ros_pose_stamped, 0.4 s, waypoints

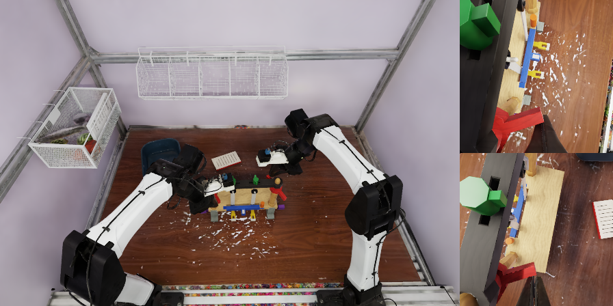R 353 -85 190, -8 52 -85, 97 22 5, 0. L 251 110 173, 7 -50 -86, -98 -21 5, 0. Camera -121 63 886, 63 -1 -78, -1 -100 0
right_pose: {position: {x: 0.3532, y: -0.0851, z: 0.1904}, orientation: {x: -0.596, y: -0.755, z: -0.188, w: 0.198}}
right_gripper: {position: 0.0000}
left_pose: {position: {x: 0.2506, y: 0.1105, z: 0.1729}, orientation: {x: 0.754, y: -0.602, z: 0.189, w: 0.181}}
left_gripper: {position: 0.0000}

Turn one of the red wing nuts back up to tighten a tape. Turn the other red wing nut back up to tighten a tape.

right_pose: {position: {x: 0.3507, y: -0.0830, z: 0.1834}, orientation: {x: -0.600, y: -0.752, z: -0.169, w: 0.215}}
left_pose: {position: {x: 0.2563, y: 0.1103, z: 0.1826}, orientation: {x: 0.754, y: -0.597, z: 0.215, w: 0.171}}
